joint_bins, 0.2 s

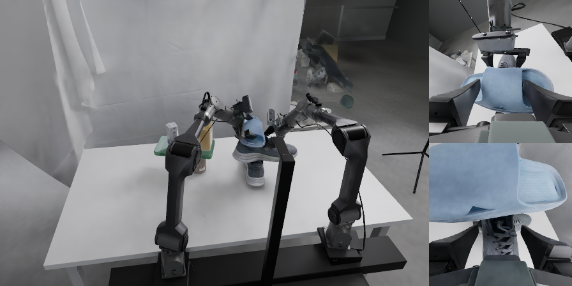R joints 23 100 -82 34 59 -79, 392 -136 207, 30 54 -79, 94 -32 13, 91. L joints -27 106 -108 -45 61 88, 369 -53 293, 19 -78 -59, -92 8 -39, 86. Camera -656 272 932, 82 -14 -56, -17 -99 0

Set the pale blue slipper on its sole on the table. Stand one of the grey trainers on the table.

128 129 127 128 129 127 189 128 129 127 128 128 128 178
